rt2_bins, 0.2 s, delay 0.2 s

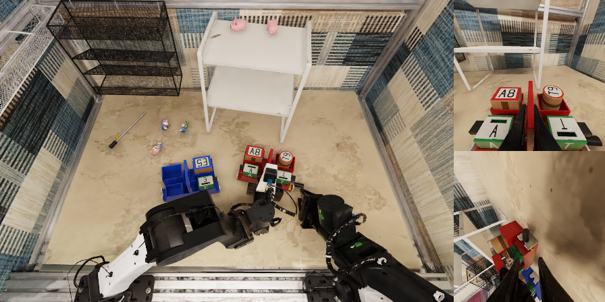R 249 -227 54, 79 15 -60, -61 12 -78, 30. L 325 -122 96, 97 -24 -1, -24 -97 0, 8. Camera -2 0 744, 52 1 -86, 0 -100 -1

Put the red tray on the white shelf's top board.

0 127 129 128 128 129 128 174 128 128 128 128 128 128 255
